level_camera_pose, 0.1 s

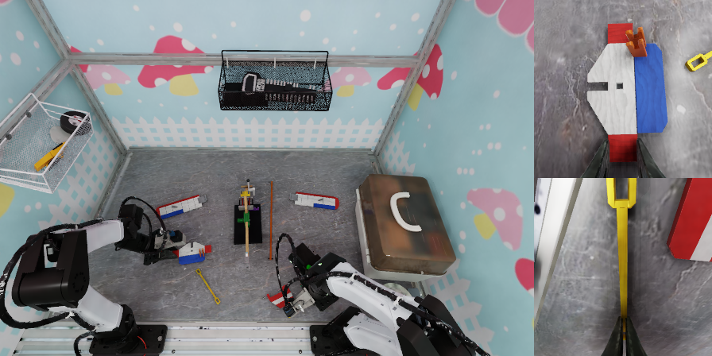R 160 865 232, 8 100 5, -53 0 85, 4. L -308 869 370, 57 82 10, 17 1 -99, 25. Camera 883, 1 78 63, 100 -1 0
R540716308508600505447500585004 L423717342557582510517501401025

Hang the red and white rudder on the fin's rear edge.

R540717308507600506446499584000 L423717342557582511517501401013
